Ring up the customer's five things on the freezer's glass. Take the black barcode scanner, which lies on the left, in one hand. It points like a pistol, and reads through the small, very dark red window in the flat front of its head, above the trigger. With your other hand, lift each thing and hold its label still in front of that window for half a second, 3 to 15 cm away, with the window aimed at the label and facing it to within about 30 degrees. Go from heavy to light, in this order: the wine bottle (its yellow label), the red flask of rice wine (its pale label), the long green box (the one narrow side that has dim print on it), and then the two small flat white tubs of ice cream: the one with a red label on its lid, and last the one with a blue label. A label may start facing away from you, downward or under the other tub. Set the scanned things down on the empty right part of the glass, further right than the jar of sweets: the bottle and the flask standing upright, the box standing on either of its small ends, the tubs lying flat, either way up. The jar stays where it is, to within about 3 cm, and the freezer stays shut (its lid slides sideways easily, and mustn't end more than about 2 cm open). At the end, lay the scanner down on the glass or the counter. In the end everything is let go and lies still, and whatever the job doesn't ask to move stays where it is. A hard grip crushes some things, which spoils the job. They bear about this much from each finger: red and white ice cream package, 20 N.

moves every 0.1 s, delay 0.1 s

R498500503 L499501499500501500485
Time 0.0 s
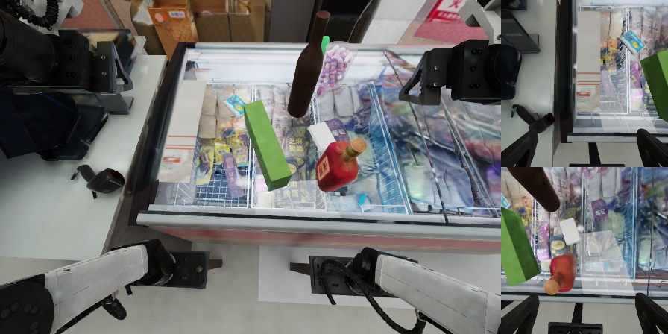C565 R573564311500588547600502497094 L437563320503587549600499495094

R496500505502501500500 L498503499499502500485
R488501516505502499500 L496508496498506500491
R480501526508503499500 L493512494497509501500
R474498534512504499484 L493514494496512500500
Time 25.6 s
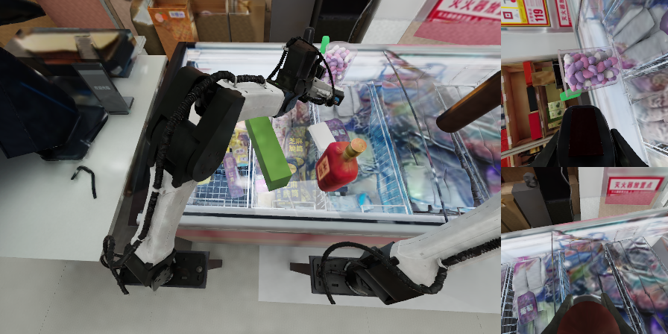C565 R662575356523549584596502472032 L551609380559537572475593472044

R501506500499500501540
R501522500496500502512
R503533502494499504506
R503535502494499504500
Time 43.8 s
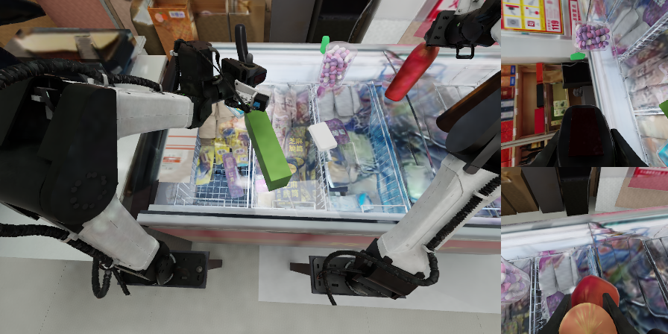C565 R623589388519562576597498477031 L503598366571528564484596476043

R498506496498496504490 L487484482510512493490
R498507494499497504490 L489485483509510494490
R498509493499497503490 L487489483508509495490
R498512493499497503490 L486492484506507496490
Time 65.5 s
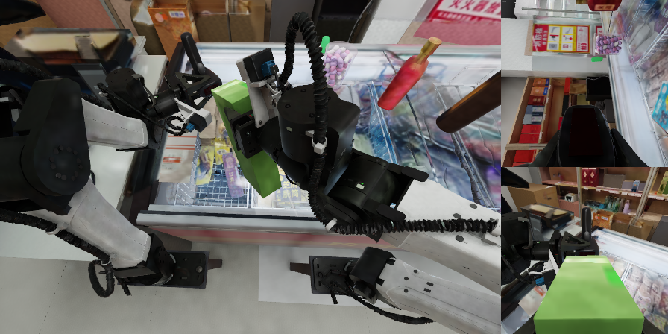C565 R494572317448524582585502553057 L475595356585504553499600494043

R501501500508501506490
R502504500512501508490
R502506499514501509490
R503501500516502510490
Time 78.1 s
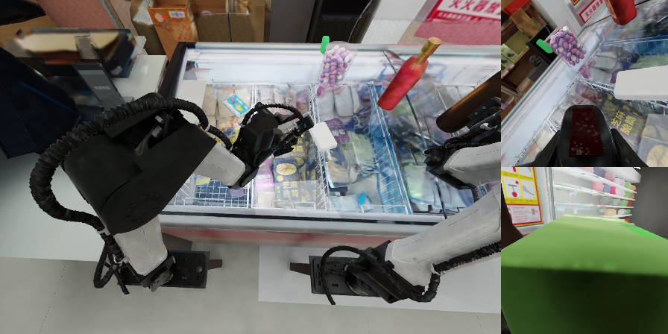C565 R660595324593493535535497406093 L529619342562530572551554433043

R488461494511500491500
R477457491511500492500
R466456488509499492500
R471461490509500493500
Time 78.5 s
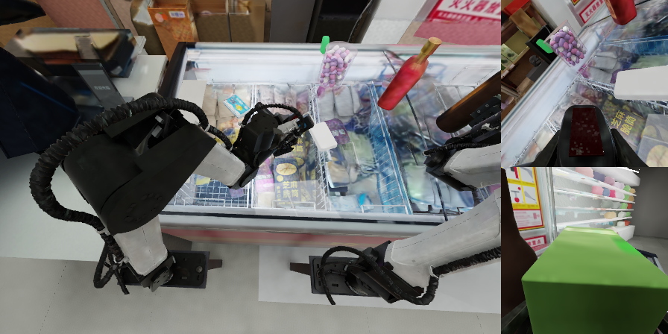C565 R657591322593490536536499407093 L529619343562530572551554433043

R472462488508501494500
R472466486507502495500
R467476488502497498500
R466484494499492499500
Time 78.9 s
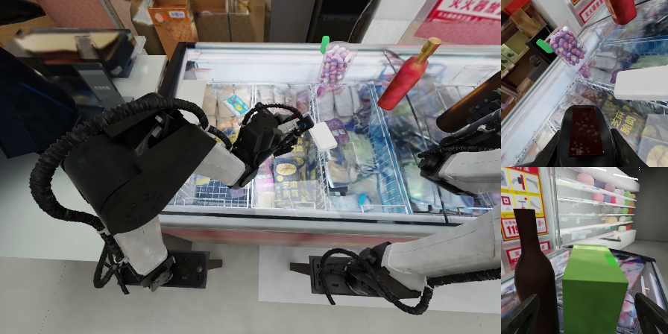C565 R647583320592486537537501407093 L529619343562530572551554433043

R467499500493486502500
R465511506489481504500
R461518512486477505500
R458519516486475505500
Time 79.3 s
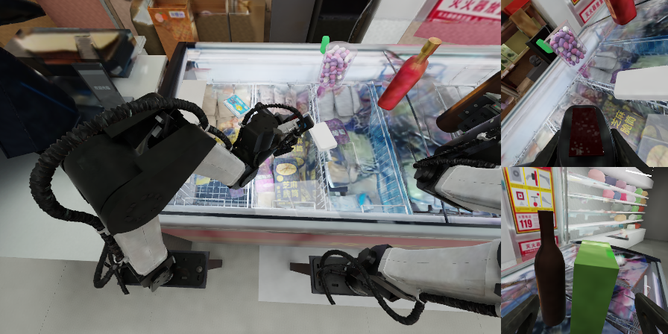C565 R637582317588492547546496411093 L529619343562530572551554433043

R456522518486473505500
R454524518486473506500
R453526517486474506500
R452525516486474505500
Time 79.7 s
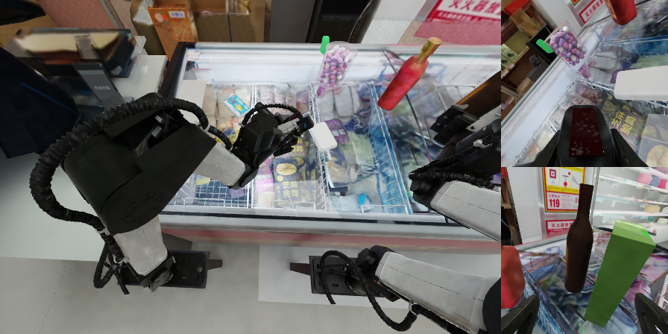C565 R625589320575506565566488426093 L529619343562530572551554433043

R463518513490480504500
R463519512491481504500
R461519512491480504500
R463516510493482503500
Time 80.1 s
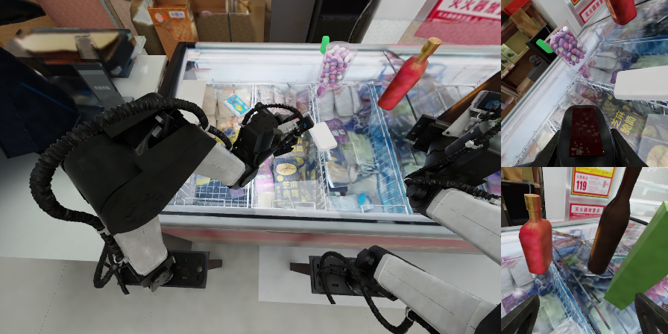C565 R615597323561520577579484441093 L529619343562530572551554433043

R462515509493482503500
R460516510493481503500
R462514509494483503500
R460516509493482503500
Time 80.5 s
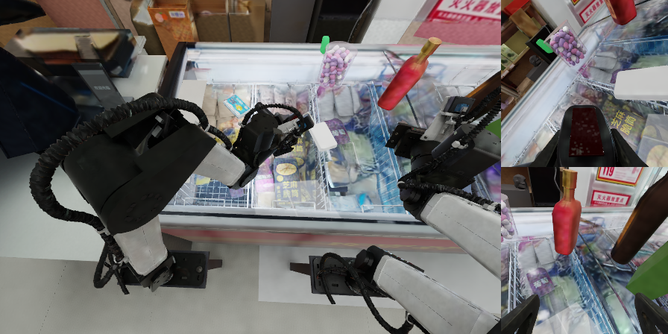C565 R604604325546531583589483457093 L529619343562530572551554433043

R459517508493482503500
R462514508494483503500
R461516507493482504500
R459517508492482504500
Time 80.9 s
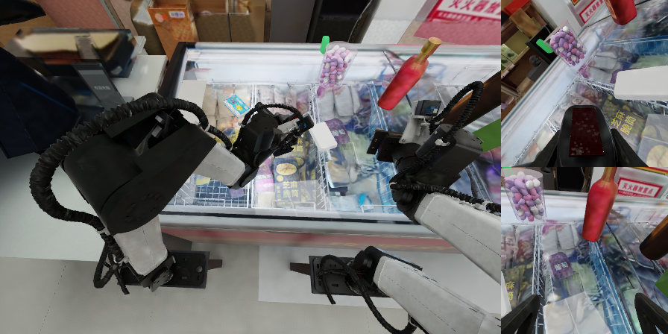C565 R593611326531541586595484473093 L529619343562530572551554433043

R463515508493483504500
R461517508492482505500
R461518509491482505500
R466513511494484505500
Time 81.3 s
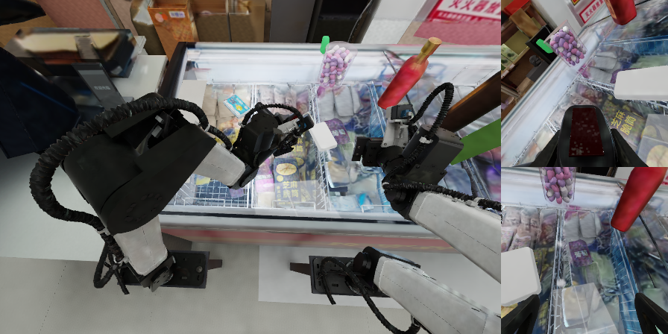C565 R580620326513554583599488492093 L529619343562530573551554433043

R466509513494483505500
R469505514495483505500
R469503515496483504500
R471503513496485504500
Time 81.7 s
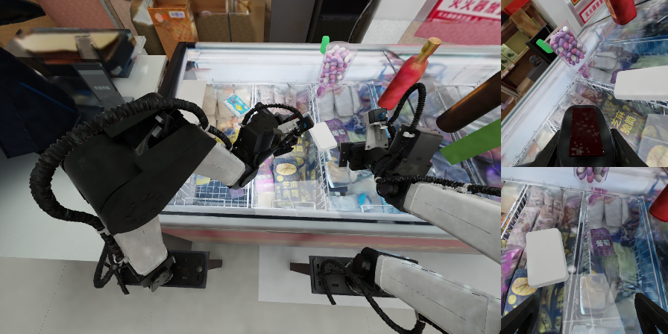C565 R573625327500562579600492506093 L529619343562530573551554433043

R474503511497486504500
R478501511498488504500
R481498512499490503500
R483497512500491503500
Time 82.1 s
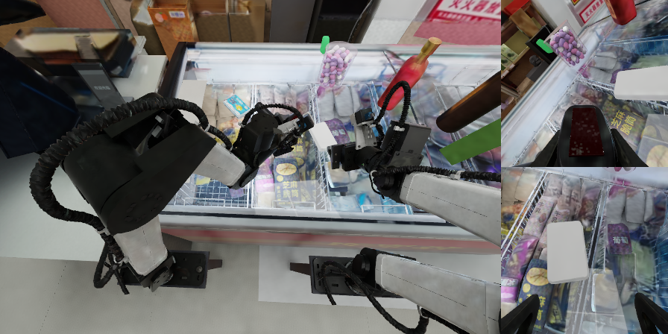C565 R566629327490567574598496517093 L529619343562530573551554433043

R484496512501491503500
R488495511501493503500
R488495511501493503500
R487495512501493502500
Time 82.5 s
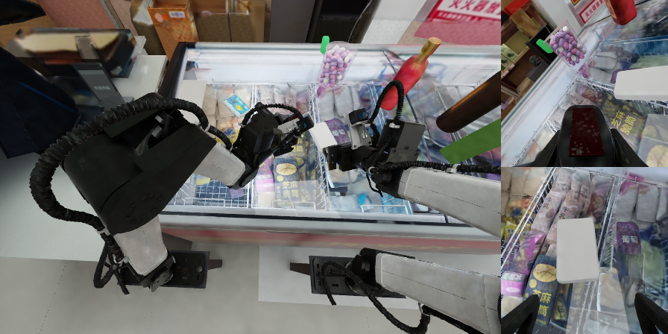C565 R564630328485569571598499522093 L529619343562530573551554433043

R486496512501493502500
R488495511502494502500
R491493511503495502500
R493492512503496502500
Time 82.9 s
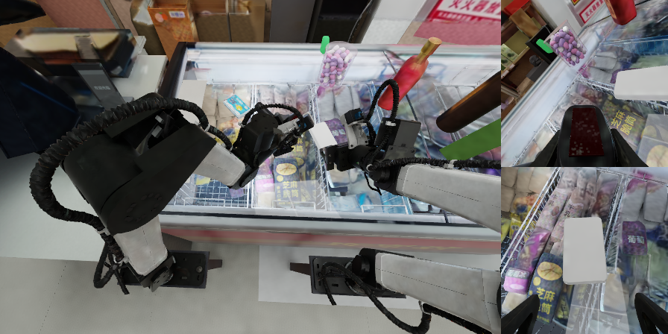C565 R562631328482570569597500525093 L529619343562530573551554433043

R494492512503496502500
R494492512503497502500
R495492511503497502500
R496493509503498501500
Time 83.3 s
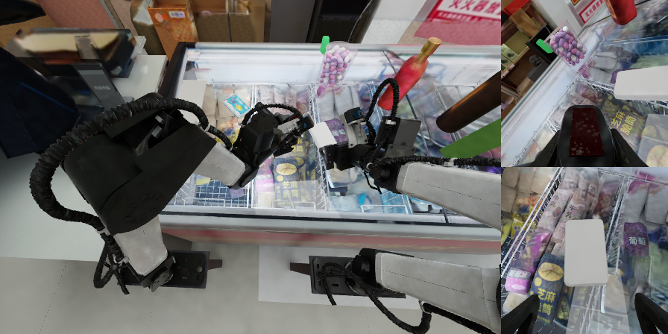C565 R561631329481570569596501526093 L529619343562530573551554433043

R496495506502498501500
R498497504
R499498503
R500498502
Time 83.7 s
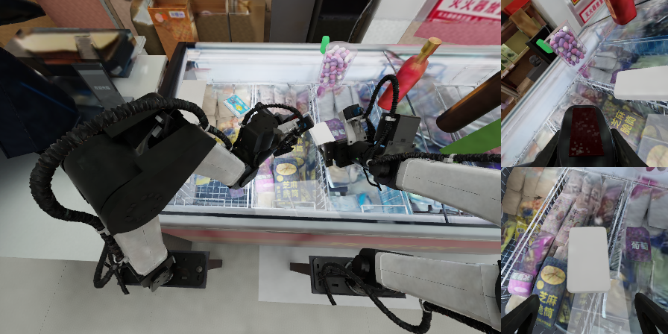C565 R560630330478569569596502528093 L529619343562530573551554433043

R501499501
R501499501
R501499502
R501499502
hold
R501498502
R501498502
R501498501
R501498501
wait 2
R502499505502501499500
R503498509504502498500
R501504519504502497500
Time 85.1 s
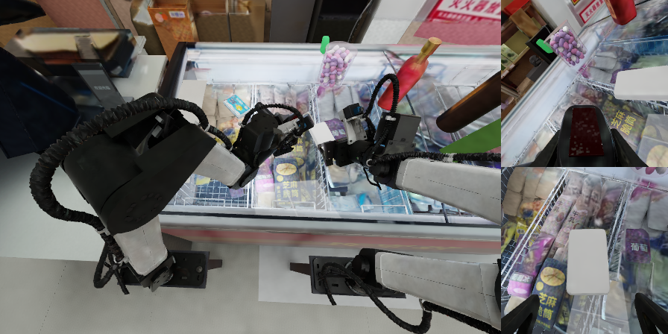C565 R560629331478568570596501529093 L529619343562530573551554433043

R498511526503503497500
R495518532502503498495
R495520534502504498495
R497517529502505499495
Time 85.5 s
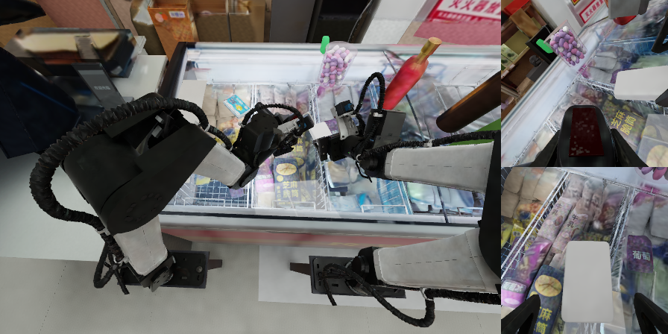C565 R558635340478568570595499531089 L529619343562530573551554433043

R498513523502505500495
R500509513501504500495
R500509506499504501495
R501507502498503500495
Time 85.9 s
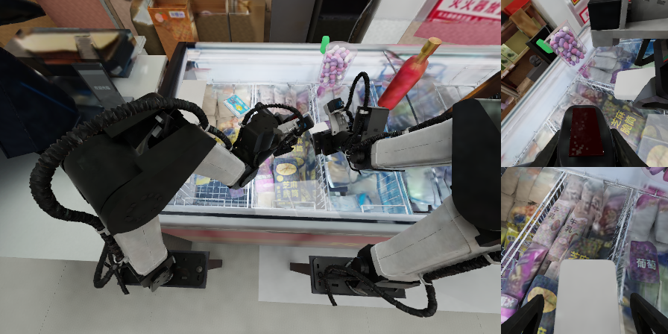C565 R556638345478567571595499530083 L529619343562530573551554433043

R501505500498503500495
R502504499498503500495
R502505498498503500495
R502505498498503500495
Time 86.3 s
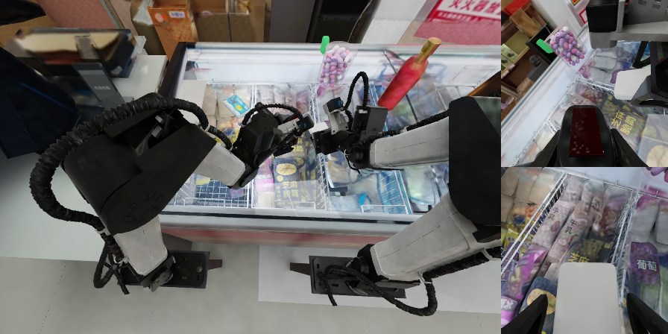C565 R556639346478566571595499530076 L529619343562530573551554433043

R502505498498503500495
R502505498498503500495
R502505498498503500495
R501504498499502500495
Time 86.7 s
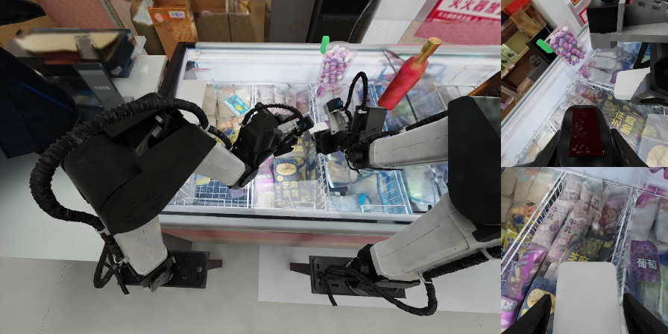C565 R556639346479567571596499529069 L529619343562530573551554433043

R501503498499501500495
R500502498499500500495
R500502498499500500495
R500502498499500500495
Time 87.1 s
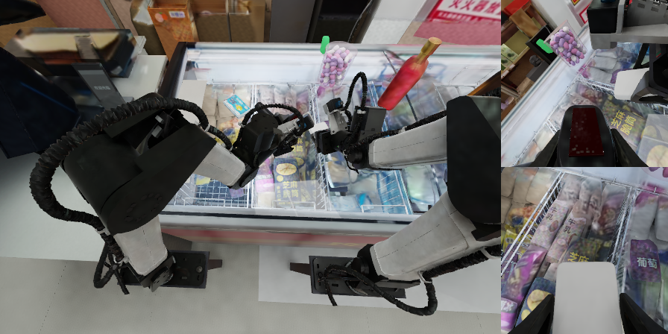C565 R556639346480567571596500528062 L529619343562530573551554433043

R500502498499500500495
R500502498
R500502498
R500502498
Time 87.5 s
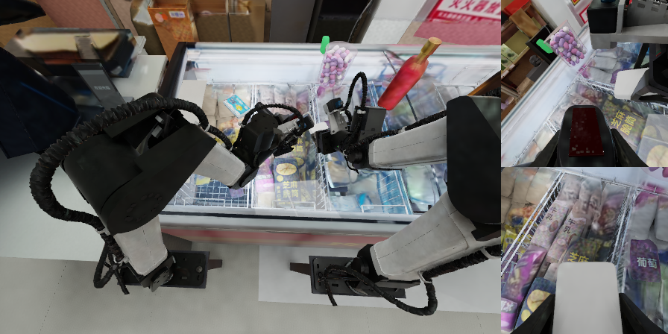C565 R556639346480567571596500528060 L529619343562530573551554433043

R500502498499500500507
R500502498
R500500498
R500499498
R500490497500500502500
R500482496501499505500
R499467493503499510500
R498452491505499516500
R495437490508498521500
R491432488508497524500
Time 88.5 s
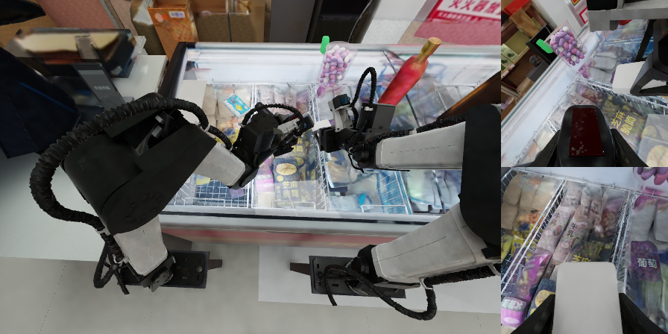C565 R557632345476564573596506526060 L529619343562530573551554433043

R484432484507495526500
R480433480505494527500
R476435477504492528500
R475436476504492528500
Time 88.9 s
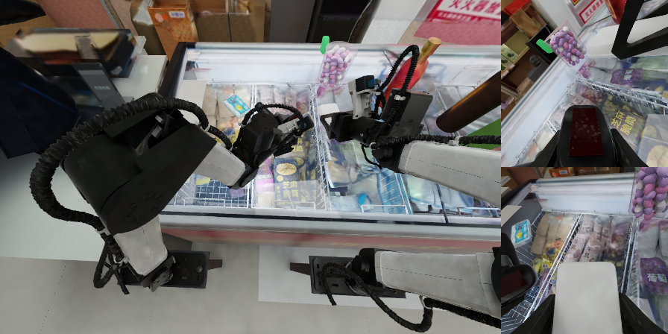C565 R554612343463550579593523528060 L529619343562530573551554433043

R475443477504492525500
R476449479504493522500
R481463483502494517500
R485474485501495512500
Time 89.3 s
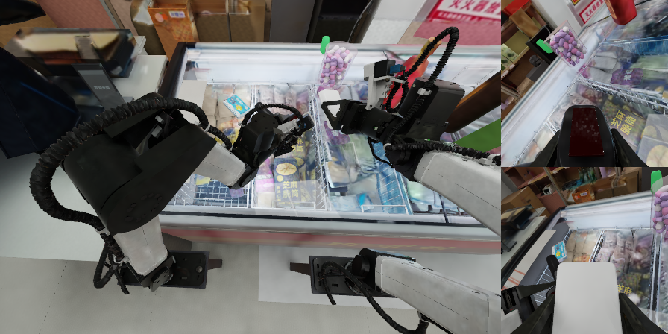C565 R549597339451536580585541533060 L529619343562530573551554433043

R489484489501496508500
R491488490501496505500
R492489491502496503500
R492488491503496502500
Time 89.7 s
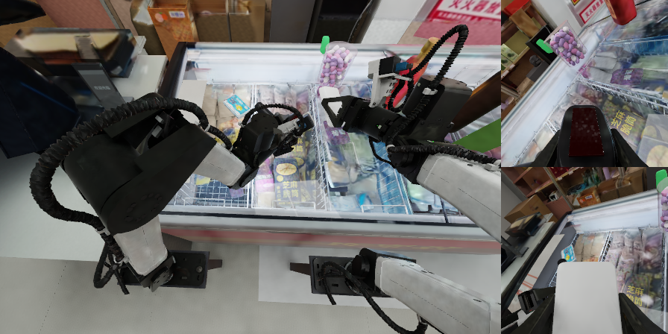C565 R548595338449534579582548532060 L529619343562530573551554433043

R492488491503496502500
R493488491503495502500
R494490493503496501500
R497495496502497501500
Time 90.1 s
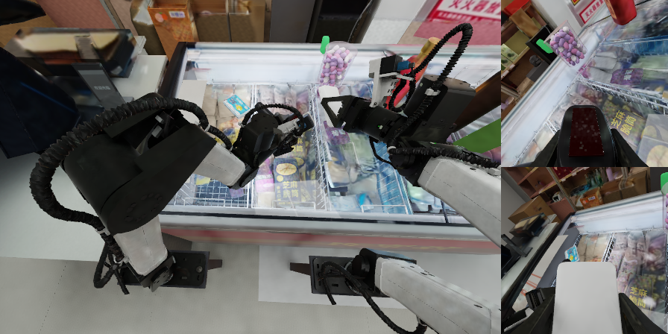C565 R546592336447532579581548535060 L529619343562530573551554433043

R499499498
hold
hold
hold
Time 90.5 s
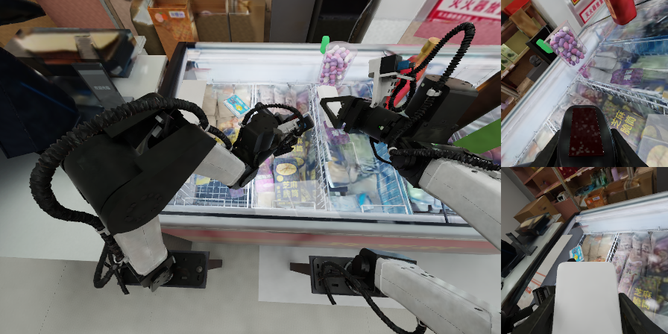C565 R545592335445531578579549537060 L529619343562530573551554433043

R502500501
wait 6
R503502502500501499500 L498499499501500502490
R505504503 L496498497502500503490
R516512507498503496500 L492495494504500508490
R526521511497505493500 L487491491506499512490
R534529514494507491500 L484489488507498514490
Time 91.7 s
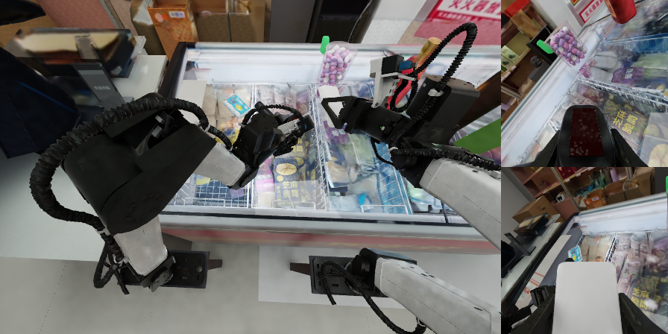C565 R547593336446531578580547536060 L529619342561531573549557435043

R536532516493507490500 L483488488507498514490
R538529517494508489500 L483491489506498514490
R531518516496506490500 L485498491503498512490
R532516517497507489500 L484500490502498513490
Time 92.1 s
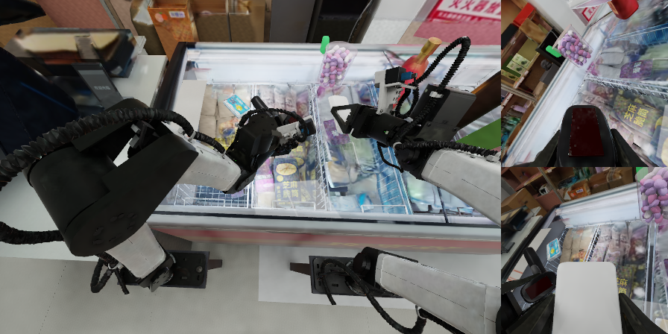C565 R557603338454541579586544527060 L526614340558529576544567441043

R534518518496508488500 L484499489502498514490
R541524519495509487500 L483497488503498515490
R534521516495508489500 L485497490503498512490
R535521515495508488500 L484499490503498512490
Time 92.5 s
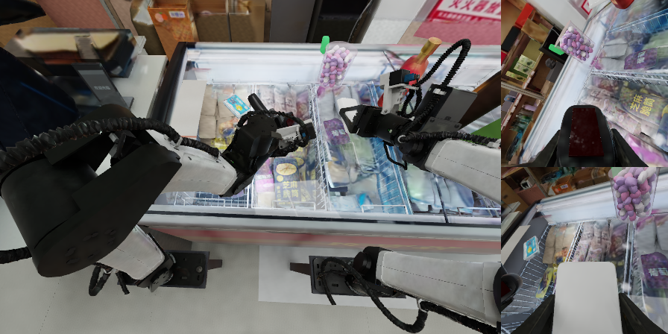C565 R566609342463547580591537520060 L524612338554531578538574445043

R537521516495508487500 L483501489502498513490
R543525519494510486500 L482499488503498515490
R537521515494508488500 L485498490502498512490
R536522515494508488500 L484498490503498512490
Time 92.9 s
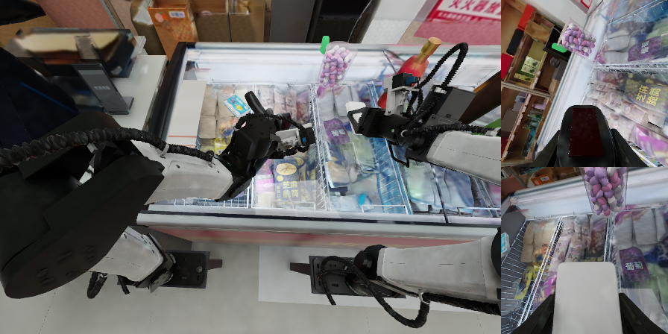C565 R575615345474554580595528512060 L521610337551532580531580449043

R539522516494508487500 L482500489503498513490
R545526518493509485500 L481500487503498515490
R538522514494508487500 L484500489502498512490
R537523513493508487500 L483498490503497513490
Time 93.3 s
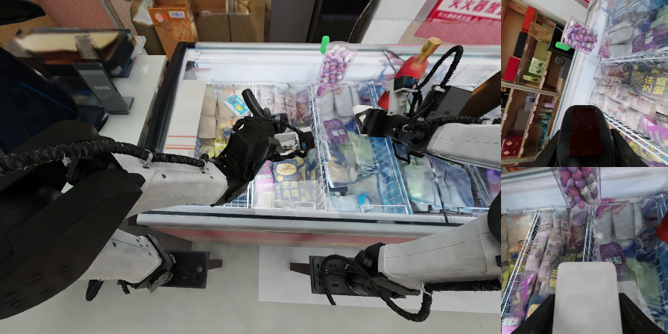C565 R585622348485561578598519504060 L519608335547532582524585453043

R536522513494507487500 L482500489503497514490
R538523514494507488500 L481501488503497515490
R532519510495506490500 L483501490502498512490
R525517509496505491500 L483501491502498512490
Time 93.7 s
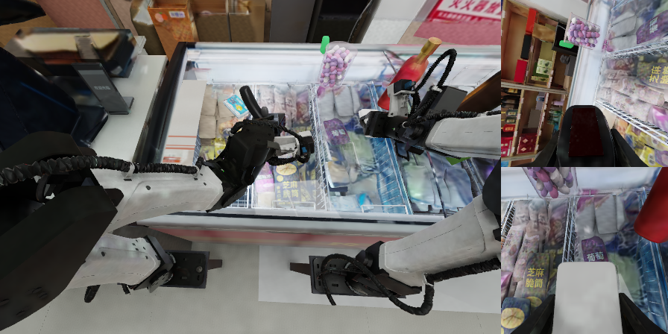C565 R593629350495567574600510498060 L516606333544531585517589459043

R520516509498504493500 L482502491502497513490
R518516510498503494500 L483502490502497513490
R517514510499503494500 L484502490501498512490
R517508511501503494500 L485504492500498510490
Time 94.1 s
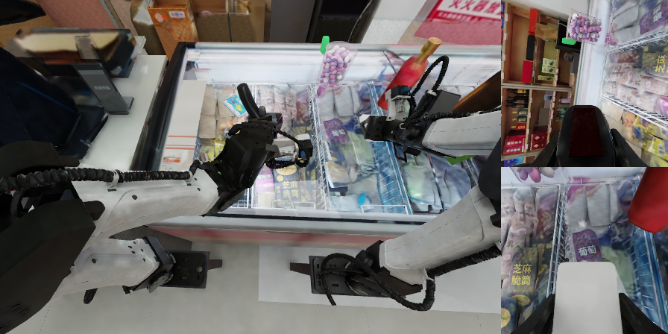C565 R596635349498571571600506496060 L514604331540530586510592463043

R516505511502503495500 L486505493499498509490
R515506511502502495500 L487506493499498508490
R513508510502502496500 L488506492499498507490
R512510510502502496500 L488505492499498507490
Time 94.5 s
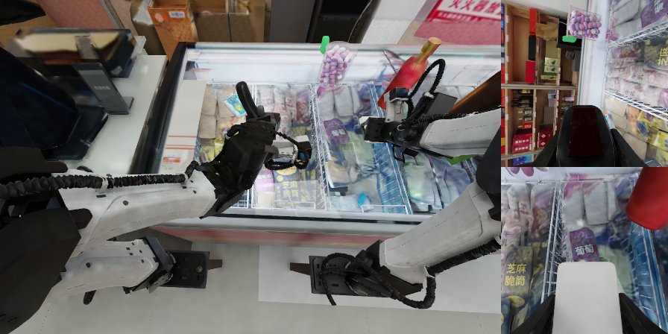C565 R597637350500571571600504496060 L513603331538530587506593465043

R512508509502502496500 L488505493499498506490
R511506508501502497500 L489505494499498505490
R511504507501502497500 L490506494498499505490
R510504506501502497500 L491506494498499504490
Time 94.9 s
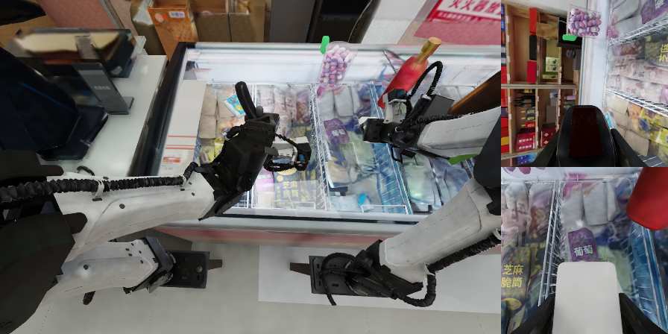C565 R597638351500570571600504496060 L512603330537530588504594466043

R510504506501502497500 L491505494498499504490
R510504506500502497500 L492505495498499503490
R509503505500502497500 L495504497499499503490
R507502504 L497504499
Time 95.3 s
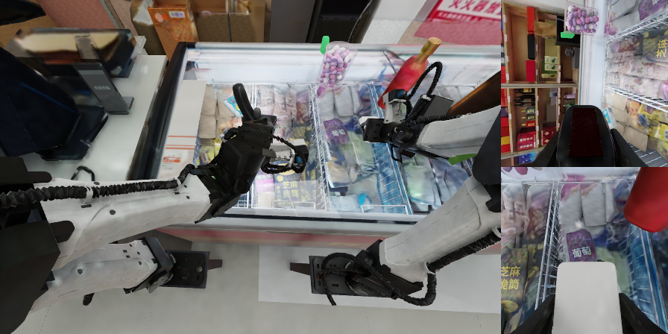C565 R598639352502570572600503495060 L510604329536532588502594465043

R504502501 L499502500
R502501500
hold
hold
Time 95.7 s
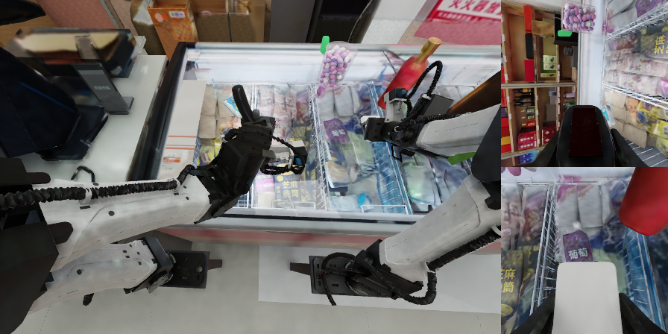C565 R600639352503569572600501494060 L510604329535533588501594465043

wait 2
R499501499500500501534
R499501499500500501534
R499501499500500501519
hold
